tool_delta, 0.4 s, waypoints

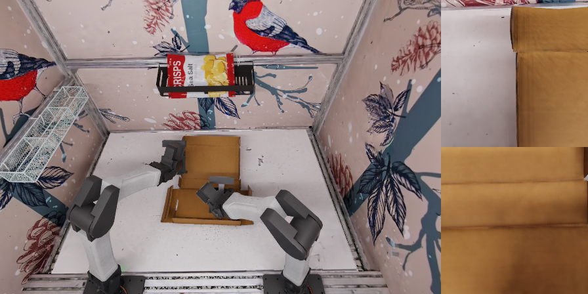R -13 873 409, 4 77 63, 100 1 -7, 41. L -194 821 578, 3 63 77, 100 0 -5, 1. Camera 887, -1 76 65, 100 2 0

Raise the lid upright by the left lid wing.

R491506502499496498501 L532501457499538497499
